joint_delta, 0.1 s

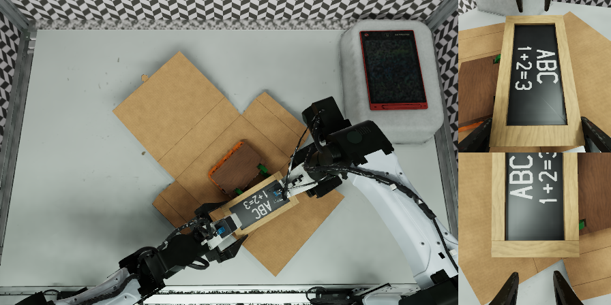R joints 21 99 81 -72 -13 -100, 277 -156 114, -9 22 -97, 86 50 3, 36. L joints -59 85 18 42 -2 4, 192 -9 67, 48 -76 -44, -86 -51 -6, 84. Camera 155 7 851, 25 -1 -97, -1 -100 1

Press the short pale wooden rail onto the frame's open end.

R491499508496514492499 L499500501505501497485
